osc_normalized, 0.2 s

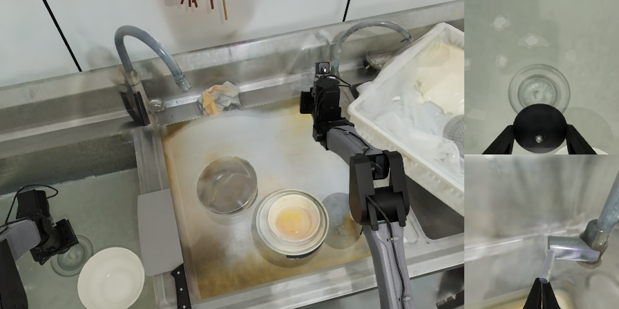R 714 -398 110, 89 -23 -39, -24 -97 1, 2. L 468 376 -14, 26 10 -96, 32 -95 -1, 55. Camera 6 -5 988, 53 -10 -84, -23 -97 -2

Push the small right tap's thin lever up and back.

[0.032, -0.009, 0.072, -0.004, -0.023, -0.002, 0.96, -0.009, -0.003, -0.150, 0.000, 0.003, -0.004, 0.03]
